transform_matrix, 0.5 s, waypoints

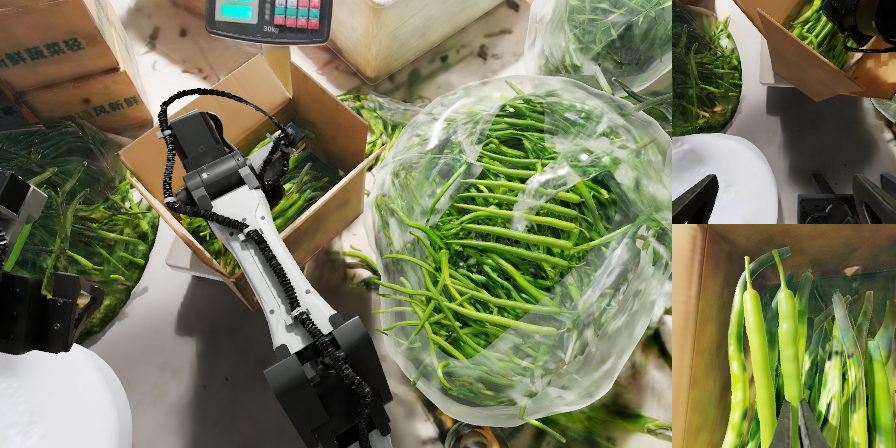R 485 185 296, 58 -3 -81, -47 -83 -30, 6. L 216 308 491, 45 -3 -89, 1 -100 3, 94. Camera 140 -4 932, 42 8 -90, 19 -98 0
right matrix: 0.660 -0.471 0.585 0.485 -0.560 -0.827 -0.034 0.185 0.500 -0.305 -0.810 0.296; gripper: 0.006
left matrix: 0.892 0.008 0.453 0.216 0.022 -0.999 -0.026 0.308 0.452 0.033 -0.891 0.491; gripper: 0.094

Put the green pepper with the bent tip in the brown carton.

right matrix: 0.665 -0.467 0.583 0.485 -0.561 -0.828 -0.023 0.187 0.493 -0.312 -0.812 0.296; gripper: 0.004
left matrix: 0.895 0.012 0.446 0.217 0.022 -1.000 -0.018 0.308 0.446 0.026 -0.895 0.491
